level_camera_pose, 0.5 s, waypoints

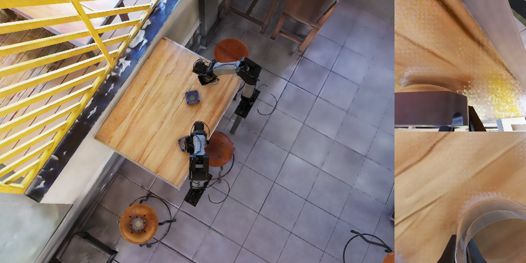R 54 1767 774, -10 97 23, 91 -1 42, 12. L -61 1765 322, -41 90 -13, 30 0 -95, 17. Camera 1789, 0 97 24, 100 0 0
R513942443490597523591499542012 L485941331459590487530500405017

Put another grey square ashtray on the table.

R513939444491597523591499542092 L485939331460591487531500405046
